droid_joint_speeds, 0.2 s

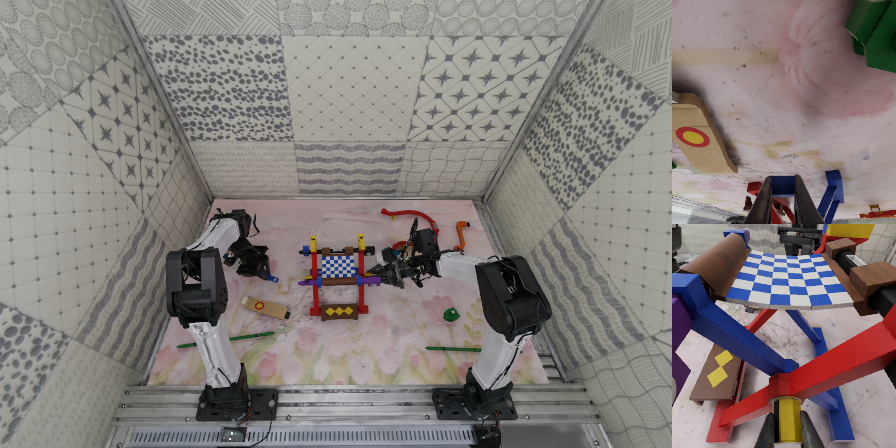R joints 15 106 58 -11 -66 -60, 323 -57 98, -4 94 -34, 100 6 5, 18. L joints 4 113 85 -68 18 -68, 344 277 64, -8 -34 -94, 96 -30 2, 16. Camera -118 57 881, 64 -1 -77, 0 -100 0

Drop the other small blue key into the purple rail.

[0.00, 0.00, 0.00, 0.00, 0.00, 0.00, 1.00, -0.34, -0.38, 0.01, -0.11, -0.37, 0.13, 1.00]
